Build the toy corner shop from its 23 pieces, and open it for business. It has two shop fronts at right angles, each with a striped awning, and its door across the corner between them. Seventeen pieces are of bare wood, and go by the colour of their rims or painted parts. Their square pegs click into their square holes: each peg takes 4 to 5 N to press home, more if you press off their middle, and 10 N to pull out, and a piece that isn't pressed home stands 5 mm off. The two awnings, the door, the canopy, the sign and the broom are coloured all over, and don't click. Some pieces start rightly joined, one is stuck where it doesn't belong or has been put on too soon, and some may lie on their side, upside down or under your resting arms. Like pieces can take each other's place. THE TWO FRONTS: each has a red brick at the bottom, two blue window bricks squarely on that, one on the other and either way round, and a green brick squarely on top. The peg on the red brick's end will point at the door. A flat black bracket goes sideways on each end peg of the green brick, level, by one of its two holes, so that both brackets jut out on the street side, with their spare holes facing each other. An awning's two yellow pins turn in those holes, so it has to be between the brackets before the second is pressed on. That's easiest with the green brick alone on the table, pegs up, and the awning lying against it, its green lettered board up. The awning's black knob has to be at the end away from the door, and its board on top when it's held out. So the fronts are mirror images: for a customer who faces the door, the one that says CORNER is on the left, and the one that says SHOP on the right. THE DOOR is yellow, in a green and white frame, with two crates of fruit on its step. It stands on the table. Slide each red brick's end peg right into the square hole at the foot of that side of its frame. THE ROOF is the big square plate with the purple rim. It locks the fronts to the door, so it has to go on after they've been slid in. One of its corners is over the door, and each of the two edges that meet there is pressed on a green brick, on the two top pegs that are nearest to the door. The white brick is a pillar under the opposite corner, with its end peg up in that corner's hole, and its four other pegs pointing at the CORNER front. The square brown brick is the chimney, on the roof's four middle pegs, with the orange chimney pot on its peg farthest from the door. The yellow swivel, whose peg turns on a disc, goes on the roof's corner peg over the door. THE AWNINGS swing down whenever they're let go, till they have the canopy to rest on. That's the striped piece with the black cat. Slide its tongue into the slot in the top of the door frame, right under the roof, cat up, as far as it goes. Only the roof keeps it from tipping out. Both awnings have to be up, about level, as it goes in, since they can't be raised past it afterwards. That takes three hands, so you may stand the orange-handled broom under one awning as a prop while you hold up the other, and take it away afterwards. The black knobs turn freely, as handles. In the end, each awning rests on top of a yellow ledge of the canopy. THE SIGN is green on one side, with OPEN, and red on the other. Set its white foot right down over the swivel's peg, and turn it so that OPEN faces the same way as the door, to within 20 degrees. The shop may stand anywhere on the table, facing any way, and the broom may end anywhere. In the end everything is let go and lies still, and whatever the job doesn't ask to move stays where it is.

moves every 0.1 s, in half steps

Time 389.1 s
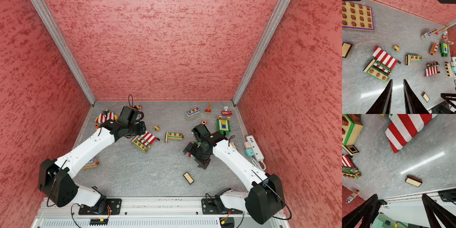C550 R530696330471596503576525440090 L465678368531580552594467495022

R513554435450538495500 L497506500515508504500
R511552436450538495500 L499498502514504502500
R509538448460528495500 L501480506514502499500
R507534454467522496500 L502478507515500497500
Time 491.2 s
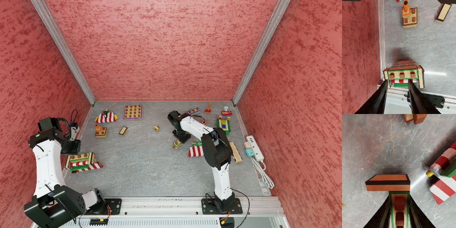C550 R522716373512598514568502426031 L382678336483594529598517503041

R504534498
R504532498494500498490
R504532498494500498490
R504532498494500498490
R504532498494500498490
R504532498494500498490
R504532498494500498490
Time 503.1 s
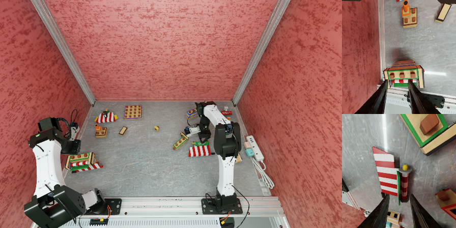C550 R552711369500596472492527596041 L382678336483594529598517503041

R500510497496500499500
R501514496
R499518494493500499500
R499516494493500499500
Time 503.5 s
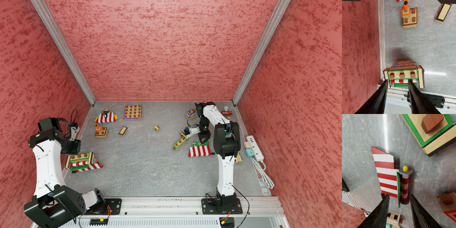C550 R552712369501595470492530595041 L382678336483594529598517503041

R501516493493498499500
R499514494493498499500
R499512494494500498500
R499508494
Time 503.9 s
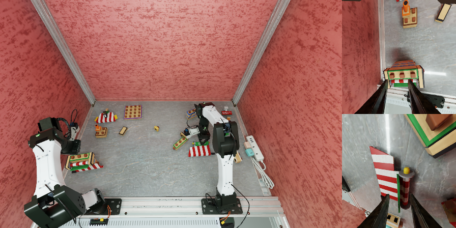C550 R552714368501594467493533594041 L382678336483594529598517503041

R501506496
R501502496
hold
R503502497
R503502497
hold
R503502497
R503502497
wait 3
R501502498500498500460
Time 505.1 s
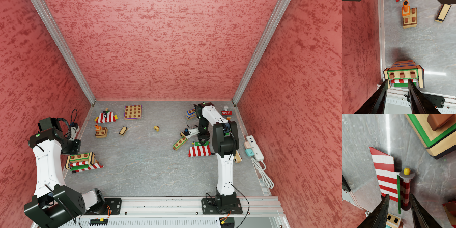C550 R551715368501594467493533594030 L382678336483594529598517503041

R501502498500498500460
R501502498500500500481
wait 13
R500504503
hold
hold
R504476483
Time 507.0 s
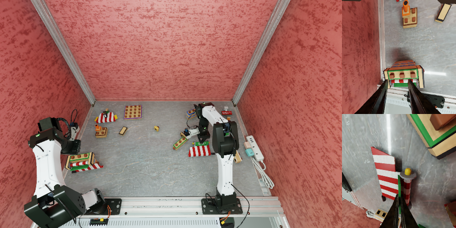C550 R552714367501594466493534594004 L382678336483594529598517503041

R508450465
R505418465516502503497
R502390478532506506497
R496366489546514507497
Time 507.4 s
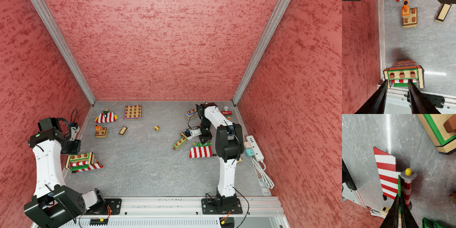C550 R552706362501596471494529596004 L382678336483594529598517503041

R491360492552522509497
R485372490549530510497
R481386489544536513497
R475402490538542514497
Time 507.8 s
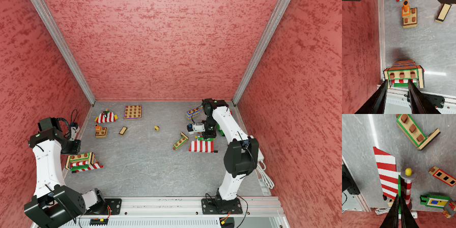C550 R551687360496600495506506600004 L382678336483594529598517503041

R475408490536544517497
R472414490532548518497
R474418491532550521497
R471424494528552523497
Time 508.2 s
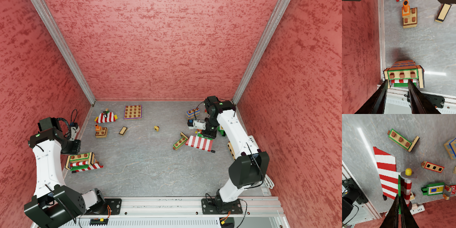C550 R549676357491599509528494596004 L382678336483594529598517503041

R470426496526554525497
R469432500525554526497
R469434500524554528497
R469436506523556529497
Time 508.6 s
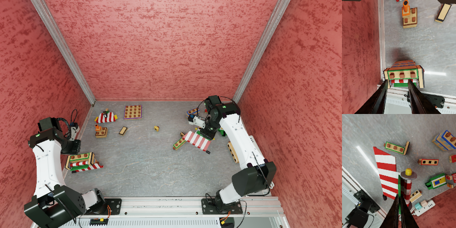C550 R545669355486597518552491585004 L382678336483594529598517503041

R468440507521556531497
R467444512518556531497
R467446514517554533497
R467448517516554534497
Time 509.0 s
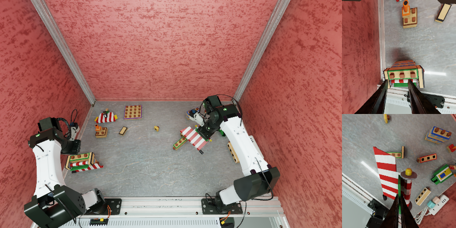C550 R542666354483596524573496569004 L382678336483594529598517503041

R465446520517554535497
R462448523516554537497
R461448525516554537497
R463454529513556537497
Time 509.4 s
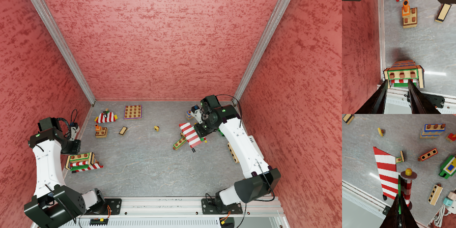C550 R538664355479594528588505548004 L382678336483594529598517503041

R460456532512554536497
R461460535512554536497
R458464538509554536497
R456472544509554536497
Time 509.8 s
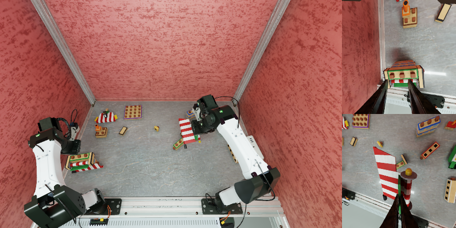C550 R533663357476592532596517523004 L382678336483594529598517503041

R455480548506554536497
R452490551503554534497
R452496554502554533497
R451502556500554531497
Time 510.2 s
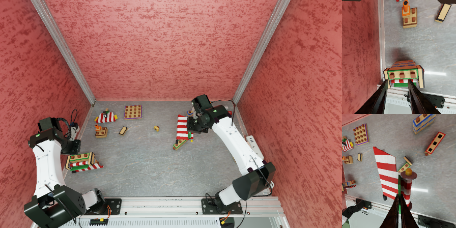C550 R527665360474591533596529498004 L382678336483594529598517503041

R451506556502556533497
R450512557500556531497
R450518560501556530497
R449526564500556528497
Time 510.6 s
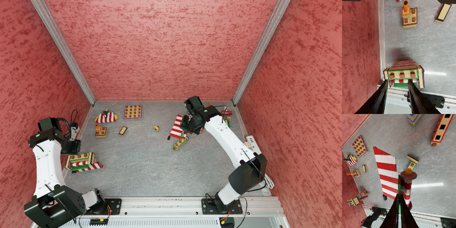C550 R520672365472591531588537471004 L382678336483594529598517503041

R448534566501556527497
R449540564501554524497
R450544563502550523497
R458534556506544521497
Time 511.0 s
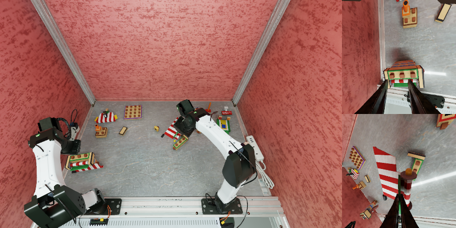C550 R513684369473592529576539448003 L382678336483594529598517503041

R462538552507538516497
R463542547507534516497
R459546546508530515497
R467532543510524513497
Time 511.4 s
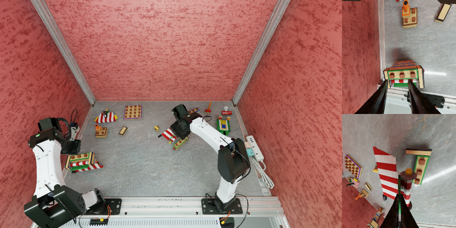C550 R509695371474593527566538435003 L382678336483594529598517503041

R471522535511516512497
R473512532513512513497
R474512525514508512497
R474512522511504512497
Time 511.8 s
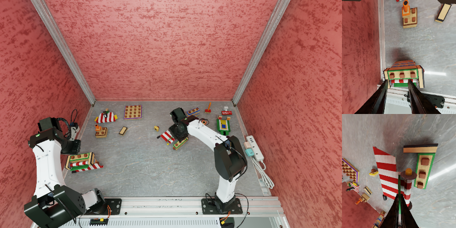C550 R507702371473593527561538431003 L382678336483594529598517503041

R475506521512502510497
R481498526512502510497
R485496527514502509497
R488496527514500509497
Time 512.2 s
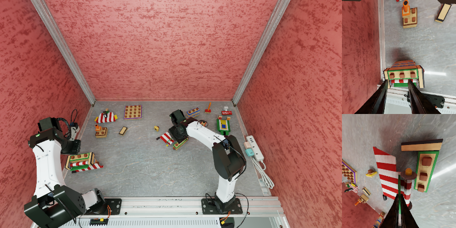C550 R506705371472592527561538430003 L382678336483594529598517503041

R493498528514500509497
R495500527512500507497
R493496528513500506497
R494490529515500507497
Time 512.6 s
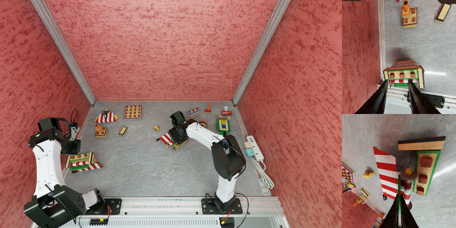C550 R506707370472592526561538430004 L382678336483594529598517503041

R494484529515500507497
R494482529513500506497
R495480527513500506497
R494480526515500504497
R494482526515500504497
R495482527515500504497
R494480526515500504497
R495480525513500503497
R495480525513500503497
R495480525513500503497
R495480525513500503497
R495480525513500503497
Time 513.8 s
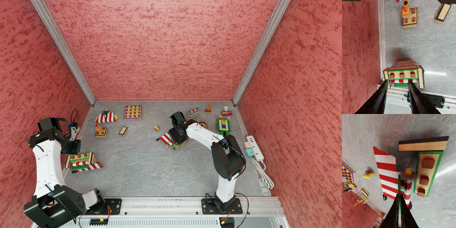C550 R506708371471592527560539431003 L382678336483594529598517503041

R504494527513500503497
R512504526513500503497
R517512520510502501497
R518518513
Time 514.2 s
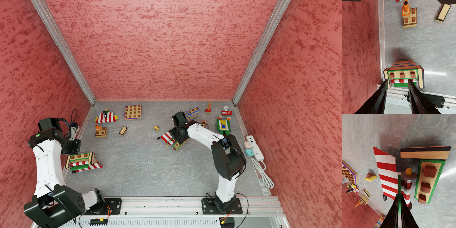C550 R507709373470591530559542432004 L382678336483594529598517503041

R511512512
R510510513
R508512512
R508516512
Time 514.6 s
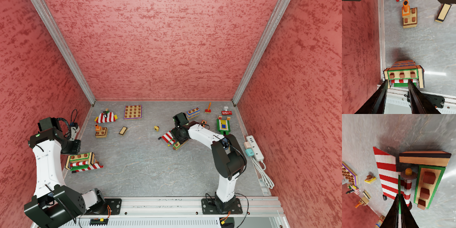C550 R509711374470590531559543432004 L382678336483594529598517503041

R505518509
R506522508
R505516507
R503510505
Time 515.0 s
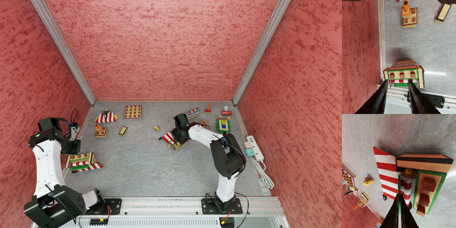C550 R509713375470590531559543432004 L382678336483594529598517503041

R502506504
R502504504
R503506503
R503504503
R503504503
R503506503
R502506501
R502506501
R503506503
R503506503
R502506501
R503504503
R503504503
R505504504
R505502504
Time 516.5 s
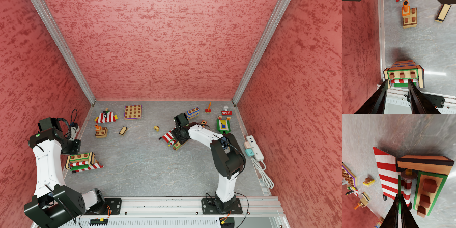C550 R510713375470590532559544433004 L382678336483594529598517503041

R505502504
R503502503
R503502503
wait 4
R498502499
R497502497
R497502497
R497502497
R497502497
R497502497
hold
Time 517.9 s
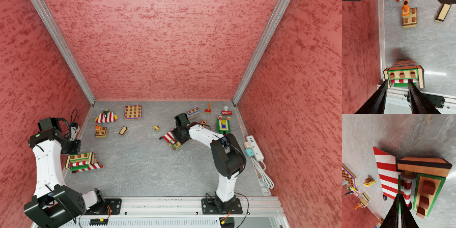C550 R510713376470590532559544433004 L382678336483594529598517503041

hold
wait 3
R500502500
R500504500
R498506499
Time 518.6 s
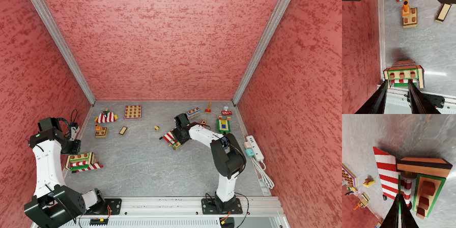C550 R510713376470590532559544433004 L382678336483594529598517503041

R498506499
R498508499
R498508499
R497506500
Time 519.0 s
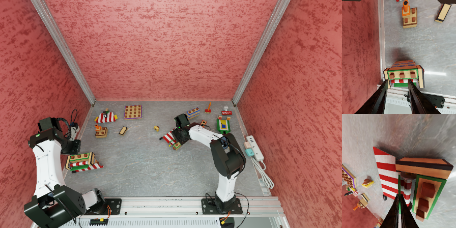C550 R510714376470590532559544433004 L382678336483594529598517503041

R497502500
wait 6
R499502502
hold
R502502504
R503502505
R505504507
R508502509
R508502509
R507502511
R510502513
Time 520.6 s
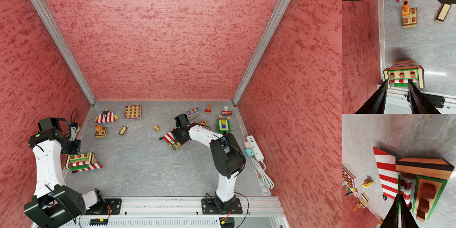C550 R510714376470590533559544432003 L382678336483594529598517503041

R513502513
R512504510
R511504509
R509504508
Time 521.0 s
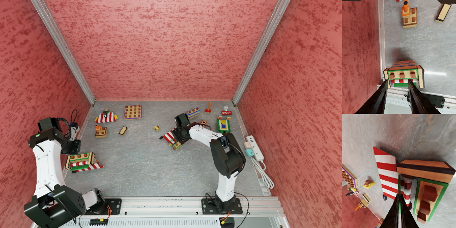C550 R510714377469589533559545433004 L382678336483594529598517503041

R511504506
R509504505
R509504505
R511504506
R509504505
R509504505
R509502505
R509504505
R509504505
R509504505
R511502506
R513502506
R514502509
R515502510
R517502511
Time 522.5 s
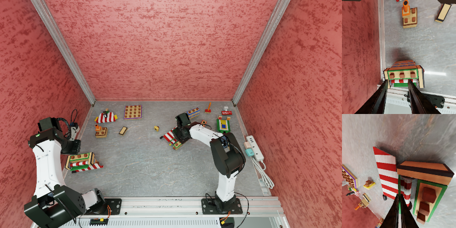C550 R511714378469589533559545433004 L382678336483594529598517503041

R516502508
R513502506
R513502503
R512502502
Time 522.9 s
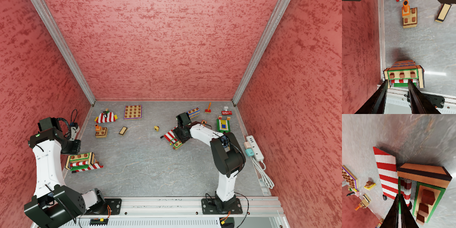C550 R512714378469589533559545433004 L382678336483594529598517503041

R510502503
R510502503
R510502503
R510502503
R510502501
R510502501
R507502498
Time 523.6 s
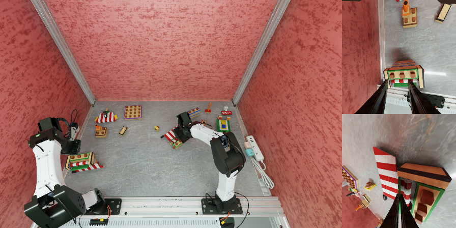C550 R512714379469589533559545433004 L382678336483594529598517503041

R505502497
R505502497
R505502497
R505502497
R505502497
R505502497
R503502497
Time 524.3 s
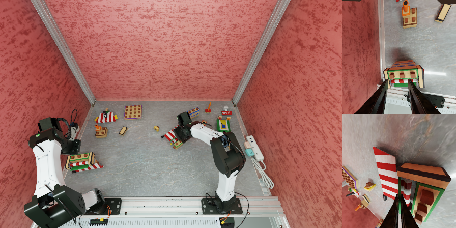C550 R513714379469589533559545433004 L382678336483594529598517503041

R503502497
hold
hold
R503502497
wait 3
R501502498498500499519
R501502498498500499519
R500500500500500500514
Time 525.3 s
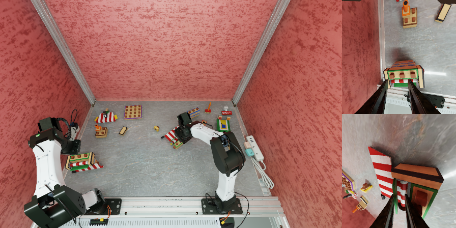C550 R514716378471591530560542432021 L382678336483594529598517503041

R492492506
R492490506
R492490506
R490458509
R488428511
R496396523508498499500
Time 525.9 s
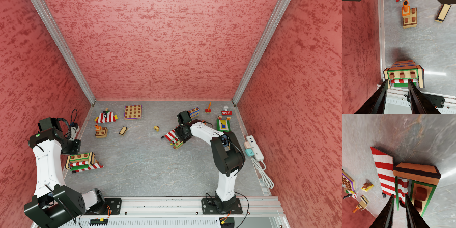C550 R514712378472591529560540431021 L382678336483594529598517503041

R506378534512496495500
R535400539514494483521
R559432541515492473521
R565468531513492469511
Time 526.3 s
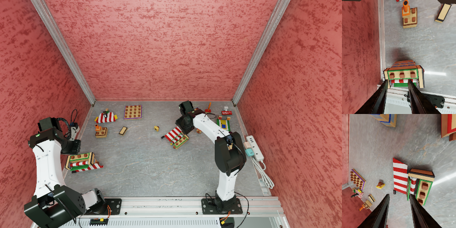C550 R519699386478592534564540434041 L382678336483594529598517503041

R571488530510490466513
R571496536509488464512
R563492540510488466506
R569488542511486465512
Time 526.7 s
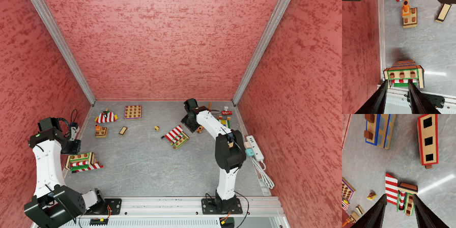C550 R532700390493594533572528436056 L382678336483594529598517503041

R572486542512484463512
R566486539510486466506
R569490539508486465500
R569490539507486464500
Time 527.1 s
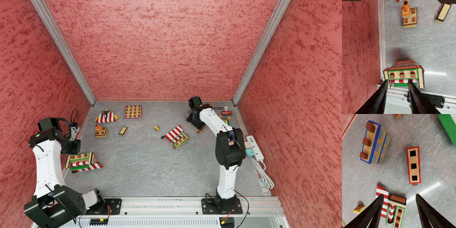C550 R544701394507594534579516441065 L382678336483594529598517503041

R564490535505486465500
R557496535506488471500
R545498530506490477500
R535500529507492482500
